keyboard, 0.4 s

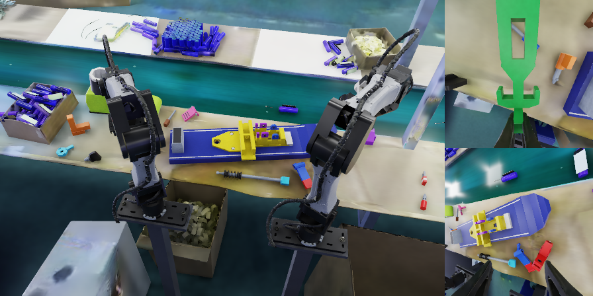R 336 781 812, -34 81 48, 86 48 -18, 64. L -280 877 832, -5 99 14, 97 2 23, 10. Camera 970, 0 74 67, 100 0 0

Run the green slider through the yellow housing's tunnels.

R> x1 L> d61 r1 w14 e40 l1 x10
